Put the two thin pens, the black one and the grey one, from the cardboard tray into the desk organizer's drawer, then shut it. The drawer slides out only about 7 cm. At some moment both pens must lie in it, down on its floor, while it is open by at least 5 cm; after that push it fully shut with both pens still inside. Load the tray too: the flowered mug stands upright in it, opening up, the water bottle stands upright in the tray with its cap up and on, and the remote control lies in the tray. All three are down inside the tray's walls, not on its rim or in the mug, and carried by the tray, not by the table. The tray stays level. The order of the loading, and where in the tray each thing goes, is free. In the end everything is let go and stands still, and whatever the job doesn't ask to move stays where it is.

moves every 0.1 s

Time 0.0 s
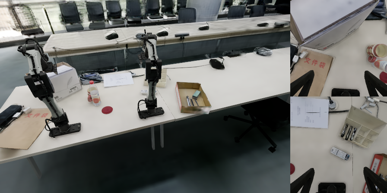C539 R498636526488590543596499529094 L326635481486589544596501529094

R503506506497516507500
R507512512494532514500
R512522521491547522500
R515529529490556527500
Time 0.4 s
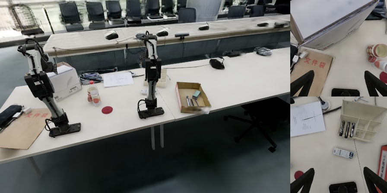C539 R500640529490591540599511500094 L326635481486589544596501529094

R517531534494559531500
R515529537499559533500
R517525539506559534500
R519522543512559535500
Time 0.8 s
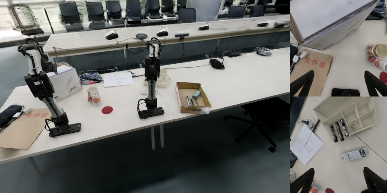C539 R507653538488591541576535444094 L326635481486589544596501529094

R522519544519559534500
R525511545526560531500
R526505543534558527500
R528502543538557523500
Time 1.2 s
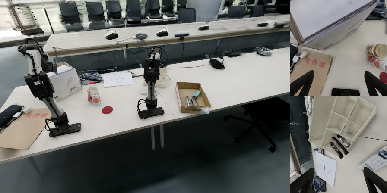C539 R513667545494581558522558421094 L326635481486589544596501529094

R526507537536547516500
R522508534533538509500
R513509529527523504500
R508511524522513500500
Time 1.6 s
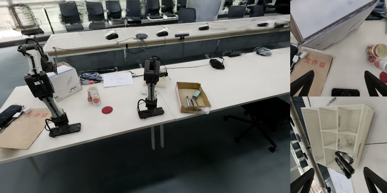C539 R517679550509569572491573432094 L326635481486589544596501529094

R506515517513507499500
R503522509506504499500
R502510508505502499500
R502500507505502499500
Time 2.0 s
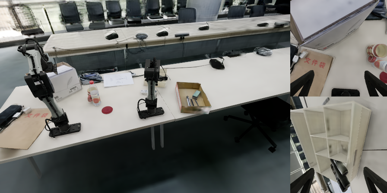C539 R518688551511567574489574434094 L326635481486589544596501529094

R502493508506501499500
R502493507505501499500
R502495505504501499500
R502496504503501499500
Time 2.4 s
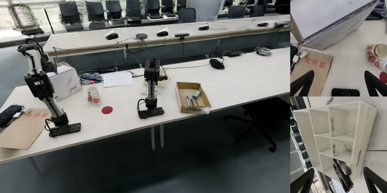C539 R518686553511564576489577437094 L326635481486589544596501529094

R501498502
hold
hold
hold
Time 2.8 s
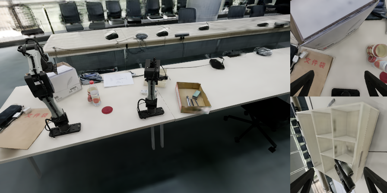C539 R518686553513563577489578438094 L326635481486589544596501529094

hold
hold
hold
R501504503498500500500
R503507506497501500500
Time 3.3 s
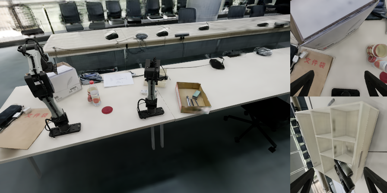C539 R518687553513564576489577437094 L326635481486589544596501529094

R504508509497501500500
R505503513498501500500
R505497517500501500500
R506493518
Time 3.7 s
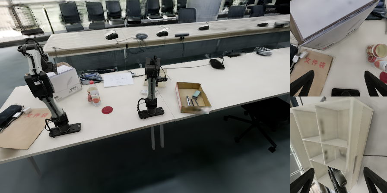C539 R518693554512569572488573432094 L326635481486589544596501529094

R506493514501501500500
R505493512
R504492512
R504494512
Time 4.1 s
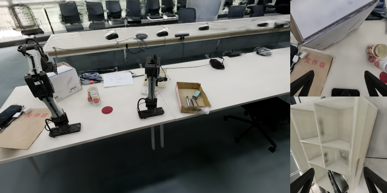C539 R519694556512569571488572432094 L326635481486589544596501529094

R505494512501501500500
R505493513
R504492513
R504492510
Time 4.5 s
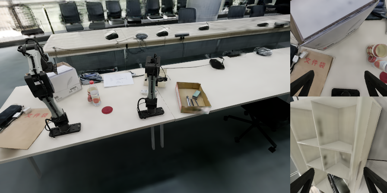C539 R519695557512570570488571431094 L326635481486589544596501529094

R504492508
R505490508
R504490508
R504490508
R504490508
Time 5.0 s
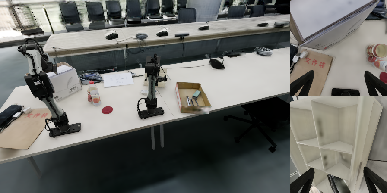C539 R519695558512570571488572431094 L326635481486589544596501529094

R504491507
R503495504
R503498501
hold
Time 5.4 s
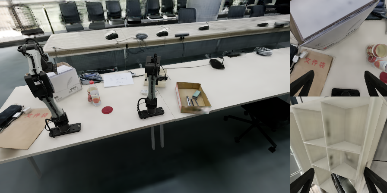C539 R519693559513569572488573432094 L326635481486589544596501529094

hold
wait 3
R500502501498500500500
R499504501
R499504502
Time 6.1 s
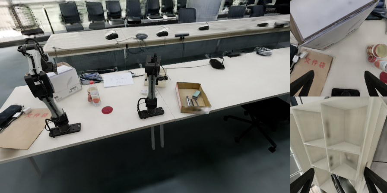C539 R520693560513569571488572432094 L326635481486589544596501529094

R499504503
R499502502503499500500
R499501500506498499500
R499504496507498499500
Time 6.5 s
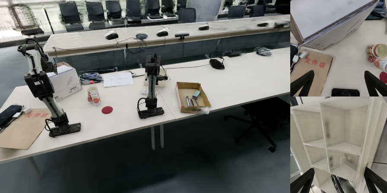C539 R520693561513568572488574433094 L326635481486589544596501529094

R498506492507497499500
R497510487503497500500
R495514481499497500500
R494516477495497501500
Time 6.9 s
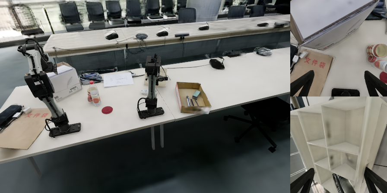C539 R521693561514562577488578439094 L326635481486589544596501529094

R494518473492497501500
R493520469489497501500
R493520466487497501500
R493521468488497501500
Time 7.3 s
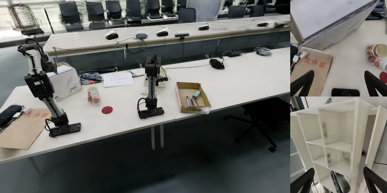C539 R521693558514564576487577437094 L326635481486589544596501529094

R493521469488497502500
R493520470488497502500
R492515472489496501500
R492510476491496501500
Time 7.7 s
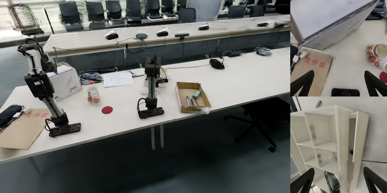C539 R521695553513569571486572432094 L326635481486589544596501529094

R492507477493496501500
R493505477494496501500
R493505480495496501500
R493507482495496501500
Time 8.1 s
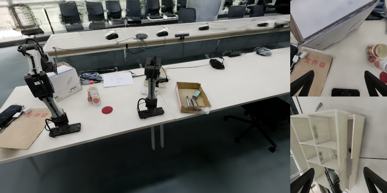C539 R521694552513570570486571431094 L326635481486589544596501529094

R492511483494496501500
R492512484494496501500
R492510485495496501500
R493510486496496501500
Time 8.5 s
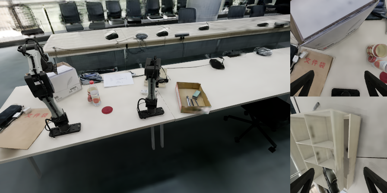C539 R520695550512572569486570430094 L326635481486589544596501529094

R494508488497497501500
R495505493498497500500
R497502497
hold
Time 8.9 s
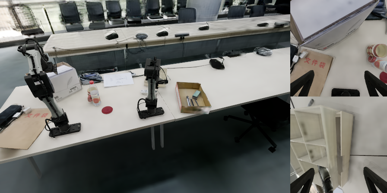C539 R519696547510573567488568428094 L326635481486589544596501529094

hold
hold
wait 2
R502492503
R503483506500498500500
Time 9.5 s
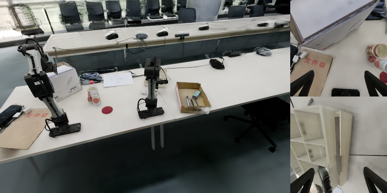C539 R519696547510574567488568427094 L326635481486589544596501529094

R505475516504498500500
R508468528508499499500
R508473530509500499500
R506482526507500499500
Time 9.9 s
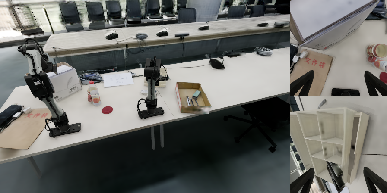C539 R520689552510570570490571430094 L326635481486589544596501529094

R505490522505500499500
R506493521504500499500
R505494520505501499500
R505495520505501499500
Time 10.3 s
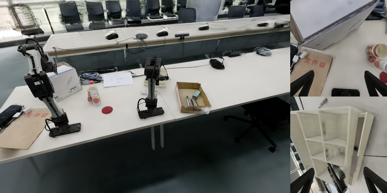C539 R520690553509571570490571430094 L326635481486589544596501529094

R505498518504501500500
R505499518504501500500
R505496517504501500500
R505492517505501500500
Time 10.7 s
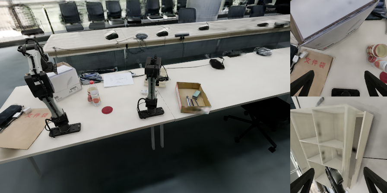C539 R520693554509572569490569429094 L326635481486589544596501529094

R504490517505501499500
R504490516505501499500
R504491516505501499500
R504492515505501499500
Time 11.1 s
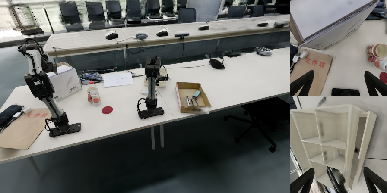C539 R521692555509571570490570430094 L326635481486589544596501529094

R504493513505501500500
R503495508503501500500
R502497504
R502498502
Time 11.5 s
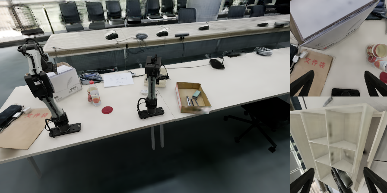C539 R521690558510568572490573432094 L326635481486589544596501529094

hold
R501501499
R500502499
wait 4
R499503501
R499506503498499500500
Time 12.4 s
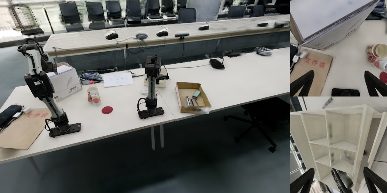C539 R521691558510569572490572432094 L326635481486589544596501529094

R498508505
R498507507498499500500
R497505506
R498504506499499500500
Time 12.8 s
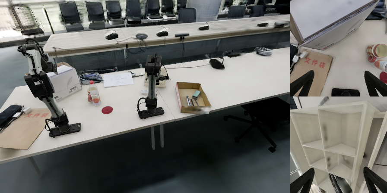C539 R522693560510571570489571430094 L326635481486589544596501529094

R498503506
R499502507
R499501505503500499500
R499499503506501499500
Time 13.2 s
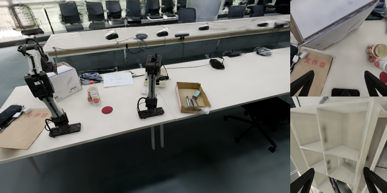C539 R522694562510571570489571430094 L326635481486589544596501529094

R498502497506501499500
R496507490504501499500
R495509485501501499500
R495508482499500499500
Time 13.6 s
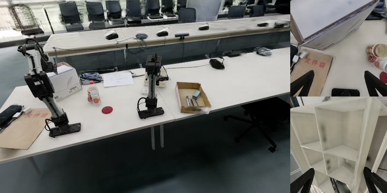C539 R522695561510567574489574434094 L326635481486589544596501529094

R495508477496500499500
R495510473494500499500
R495510471493500500500
R495510470491500500500
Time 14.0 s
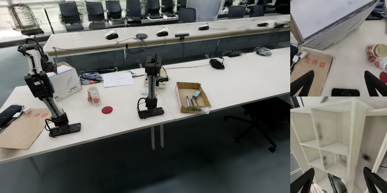C539 R521695558510567574489574434094 L326635481486589544596501529094

R496510473491500500500
R496511473491500500500
R496512473491500500500
R496512472491500500500
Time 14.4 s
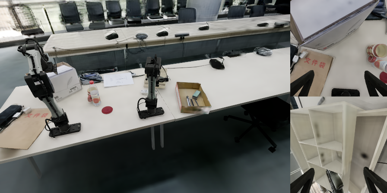C539 R521694555510569572488573432094 L326635481486589544596501529094

R497512474492500500500
R497511475492500500500
R497509475493500500500
R497509476493500500500
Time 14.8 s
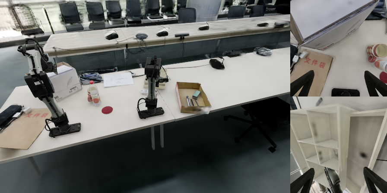C539 R520694553510570571488572431094 L326635481486589544596501529094

R497509478494500500500
R497511481494499500500
R497511482494499499500
R497511483494499500500
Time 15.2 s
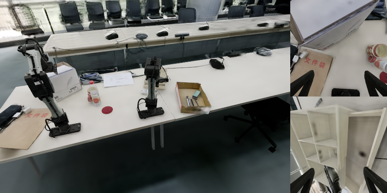C539 R520694552510570571488572431094 L326635481486589544596501529094

R497511483494500500500
R498511485494499500500
R498510488495499499500
R499508492496500499500
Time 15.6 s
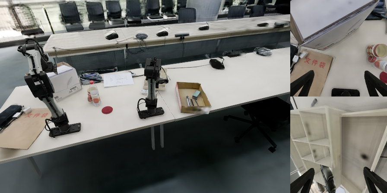C539 R520695548509572569488569429094 L326635481486589544596501529094

R499505495
R501503497
R501503498
R501503498
R496495489493497500500
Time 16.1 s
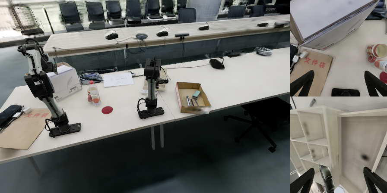C539 R519696548509573568488569428094 L326635481486589544596501529094

R491488479488493501500
R494474469486480501500
R498464464486468503500
R516459457488456504500
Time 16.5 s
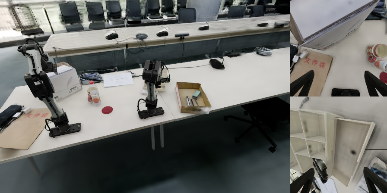C539 R522690537501583556500556417094 L326635481486589544596501529094

R527458452489446505500
R537464447488442503460
R540472446487440501460
R547480444486439499460
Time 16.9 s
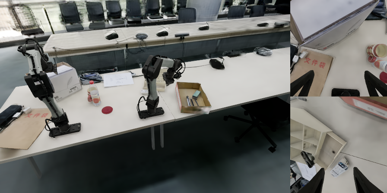C539 R542681522483591537535541416050 L326635481486589544596501529094

R556481444487439496468
R565487444489440491478
R568494445489440488493
R566501447490442485500
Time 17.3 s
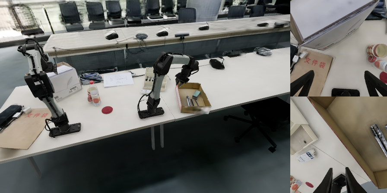C539 R565678505481597513577523441024 L326635481486589544596501529094

R570506450491444483500
R569510454494450483500
R569512458496454482500
R561516469499464484500
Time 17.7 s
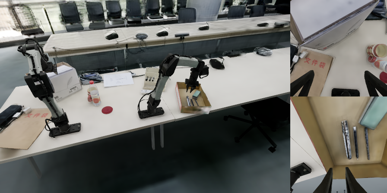C539 R583681487491600498598508480024 L326635481486589544596501529094

R556518479502473484500
R537522492503485490500
R519526499503494496500
R511521505503498499500
